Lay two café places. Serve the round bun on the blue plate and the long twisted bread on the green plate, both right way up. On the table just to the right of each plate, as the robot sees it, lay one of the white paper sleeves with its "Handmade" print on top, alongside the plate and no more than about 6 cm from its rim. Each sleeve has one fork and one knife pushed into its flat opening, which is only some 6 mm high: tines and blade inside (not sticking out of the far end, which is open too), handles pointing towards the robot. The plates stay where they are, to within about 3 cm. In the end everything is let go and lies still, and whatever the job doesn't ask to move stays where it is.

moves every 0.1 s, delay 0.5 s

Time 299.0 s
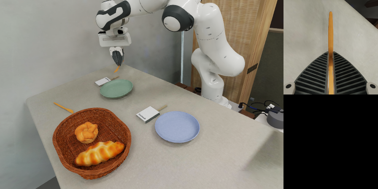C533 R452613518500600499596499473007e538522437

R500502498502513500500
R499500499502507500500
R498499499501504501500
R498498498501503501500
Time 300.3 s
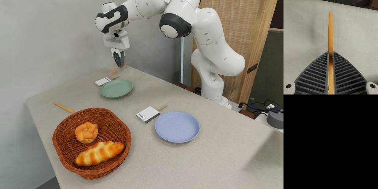C533 R453615518501600499576499435007e535525432

R501502500500508500500
R502505499500516500500
R502511499500518500500
R502517499500517500500
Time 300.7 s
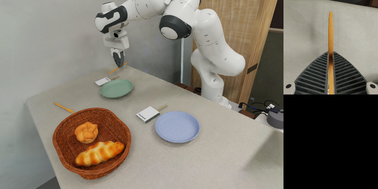C533 R452615517501600500576500435007e535526431

R501514500501511500500
R500513501501506500500
R498512502502503500500
R497511503
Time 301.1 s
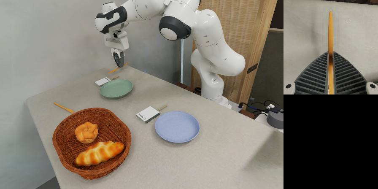C533 R452615517500600500569500428007e534527430

R496511503
R495511504
R494511504
R494511504
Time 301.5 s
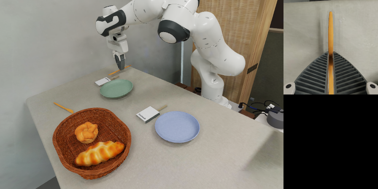C533 R454619516501600499561498420007e532528428

R493511504
R493512504
R493512505
R493510505
